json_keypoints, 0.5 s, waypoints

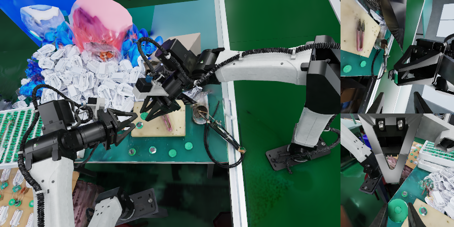R 202 129 232, -28 88 -39, 96 29 -1, 27. L 183 171 251, 27 -84 -48, 15 -45 88, 41. Camera -105 58 755, 48 1 -88, -27 -95 -15
{"right": {"points": [234.8, 23.6, 278.4, 179.1, 122.1, 232.0, 224.4, 136.0, 231.3]}, "left": {"points": [150.5, 271.3, 308.2, 187.9, 157.3, 277.8, 178.7, 184.6, 224.4]}}

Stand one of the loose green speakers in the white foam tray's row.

{"right": {"points": [226.0, 41.7, 292.0, 169.3, 140.2, 247.9, 209.3, 154.5, 248.9]}, "left": {"points": [150.5, 271.3, 308.2, 187.8, 157.5, 277.4, 178.7, 184.4, 224.8]}}
